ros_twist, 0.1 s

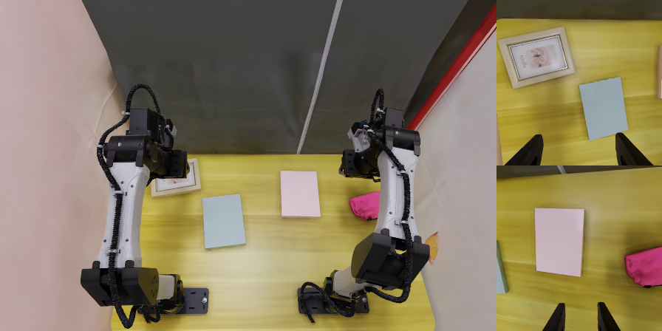R 311 -264 219, 27 20 -94, 2 -98 -20, 28. L 297 208 256, 35 -17 -92, -5 -99 16, 62. Camera -108 13 966, 51 0 -86, 0 -100 0

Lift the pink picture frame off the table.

right_twist: {linear: {x: 0.033, y: 0.007, z: -0.117}, angular: {x: 0.30, y: 0.26, z: 0.05}}
right_gripper: {position: 0.013}
left_twist: {linear: {x: 0.020, y: -0.111, z: -0.070}, angular: {x: -0.24, y: 0.23, z: -0.09}}
left_gripper: {position: 0.054}
